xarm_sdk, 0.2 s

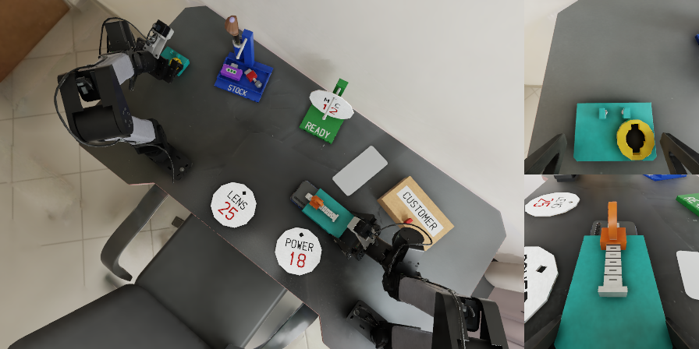R 165 -147 18, 1 89 -45, 100 -2 0, 82. L 230 569 42, 64 6 -76, 8 -100 -1, 91. Camera -6 7 952, 15 12 -98, 63 -78 0
right.set_servo_cartesian([165.1, -147.5, 17.5, -179.5, -63.4, 88.5])
right.set_gripper_position(760)
left.set_servo_cartesian([230.4, 569.0, 42.1, -178.9, -40.2, 3.7])
left.set_gripper_position(843)

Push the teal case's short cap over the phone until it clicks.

right.set_servo_cartesian([165.1, -147.6, 17.5, -179.7, -63.4, 88.7])
right.set_gripper_position(604)
left.set_servo_cartesian([228.6, 565.9, 31.5, -181.5, -38.9, 5.4])
left.set_gripper_position(850)
